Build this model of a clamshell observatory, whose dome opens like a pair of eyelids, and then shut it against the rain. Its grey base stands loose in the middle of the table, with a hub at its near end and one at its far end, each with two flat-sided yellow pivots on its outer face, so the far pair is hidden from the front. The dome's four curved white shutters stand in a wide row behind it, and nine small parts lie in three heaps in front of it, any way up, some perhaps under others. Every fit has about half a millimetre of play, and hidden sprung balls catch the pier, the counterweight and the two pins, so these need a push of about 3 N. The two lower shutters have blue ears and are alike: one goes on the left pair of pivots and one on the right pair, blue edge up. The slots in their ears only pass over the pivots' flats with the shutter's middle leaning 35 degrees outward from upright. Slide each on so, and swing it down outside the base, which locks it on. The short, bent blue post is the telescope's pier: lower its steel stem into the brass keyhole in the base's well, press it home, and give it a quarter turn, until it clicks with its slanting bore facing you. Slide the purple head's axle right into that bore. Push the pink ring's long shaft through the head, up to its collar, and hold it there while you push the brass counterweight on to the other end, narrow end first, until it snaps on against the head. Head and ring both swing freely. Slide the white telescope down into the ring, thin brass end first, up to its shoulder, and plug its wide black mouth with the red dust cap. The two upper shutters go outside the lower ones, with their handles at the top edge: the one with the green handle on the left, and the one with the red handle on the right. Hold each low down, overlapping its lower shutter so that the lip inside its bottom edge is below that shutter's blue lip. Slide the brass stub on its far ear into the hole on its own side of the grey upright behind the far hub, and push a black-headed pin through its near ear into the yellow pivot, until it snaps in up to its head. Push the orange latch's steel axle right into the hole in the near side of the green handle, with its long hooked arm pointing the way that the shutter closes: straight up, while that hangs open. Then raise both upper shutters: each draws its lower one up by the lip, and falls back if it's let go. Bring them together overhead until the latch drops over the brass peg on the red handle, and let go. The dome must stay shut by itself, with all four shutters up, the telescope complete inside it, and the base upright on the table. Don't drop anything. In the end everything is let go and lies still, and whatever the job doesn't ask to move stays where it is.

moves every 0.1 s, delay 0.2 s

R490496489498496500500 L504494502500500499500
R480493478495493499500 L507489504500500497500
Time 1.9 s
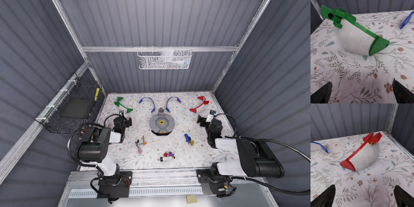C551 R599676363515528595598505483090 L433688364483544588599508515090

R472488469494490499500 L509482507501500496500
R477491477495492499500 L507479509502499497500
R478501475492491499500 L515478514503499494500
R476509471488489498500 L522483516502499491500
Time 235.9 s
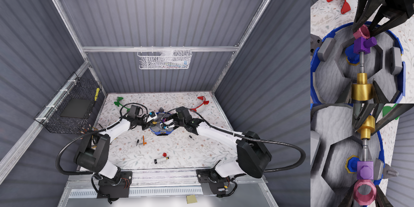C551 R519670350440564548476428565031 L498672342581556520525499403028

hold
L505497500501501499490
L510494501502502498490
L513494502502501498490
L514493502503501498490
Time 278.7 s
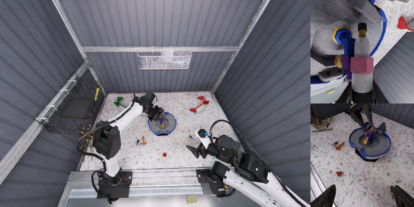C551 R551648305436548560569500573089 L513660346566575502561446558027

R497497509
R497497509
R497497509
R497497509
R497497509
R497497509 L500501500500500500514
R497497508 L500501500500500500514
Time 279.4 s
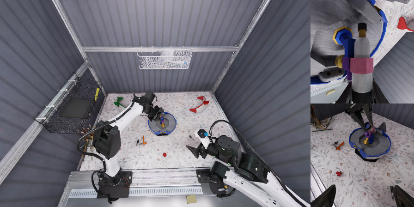C551 R551648305436547561569500573089 L512660346566575502561446558027

R498498506 L500501500500500500511
R499499503 L501501498
R500499502 L502501498
L502501497
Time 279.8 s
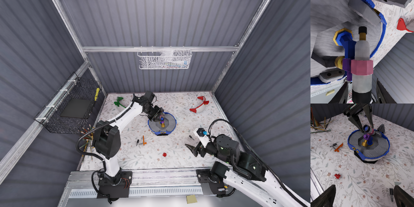C551 R550648306437547562570499572089 L512660347566575503560445558040

L502501497
L502501497
L502501497
L502501497
L493496502
L485490506
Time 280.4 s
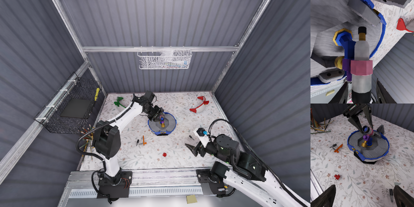C551 R550648307437546562570499571089 L512660347566575503560445558040

L479484507500501500500
L477479505501503500500
L484475490503509502500
L491471478504513504500
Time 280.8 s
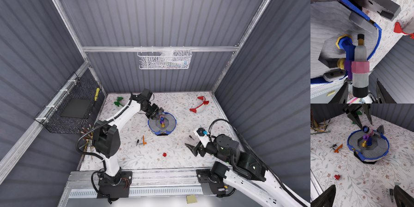C551 R550648307437546562570500571089 L507657350565576505560444557040

L497471467506518505500
L498472461509520507500
L500476456511522508500
L500475454513523508500
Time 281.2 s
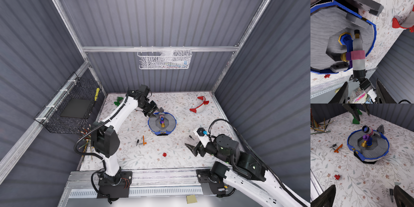C551 R550648307437546562570500571089 L505650348563578503568443547040

L498477457514523507487
L497481459515523507487
L497489461514524507493
L497495462514524507500
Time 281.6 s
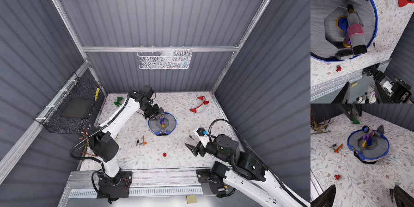C551 R550648307437546562570500571089 L507645337557582498580445523031

L496504462513524507500
L495510463512524507500
L495514465512524506500
L497515467513525505500
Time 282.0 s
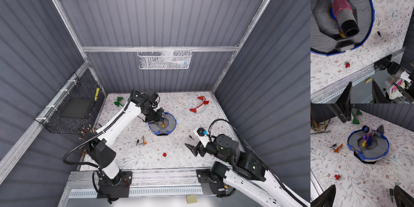C551 R550648307437546562570500571089 L509645326551586496586449496028

L498519469514525504500
L500521472514525504500
L500524474514525503500
L501527476514525502500
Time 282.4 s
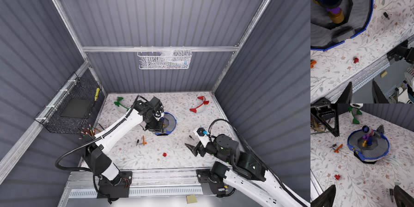C551 R550648307437546562570500571089 L509652315544589492585456470028

L501530477514525502500
L502531478514525501500
L502520486512518500500
L502520488511517499500
